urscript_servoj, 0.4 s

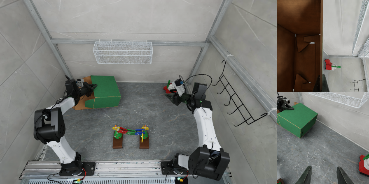R joints -13 74 70 -34 -52 -31, 358 -251 299, 65 65 -38, 71 -71 0, 40. L joints 8 105 69 13 43 -62, 514 260 197, 76 -59 -28, 10 -32 94, 2. Camera -124 -42 876, 65 -2 -76, -1 -100 2
servoj([-0.2297, 1.2882, 1.2201, -0.5882, -0.9028, -0.5488]) # right
rq_move(146) # right
servoj([0.1404, 1.8279, 1.2073, 0.2203, 0.7590, -1.0875]) # left
rq_move(248) # left

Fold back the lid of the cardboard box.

rq_move(147) # right
servoj([0.0549, 1.8499, 1.5534, -0.4725, 0.8378, -0.6184]) # left
rq_move(255) # left
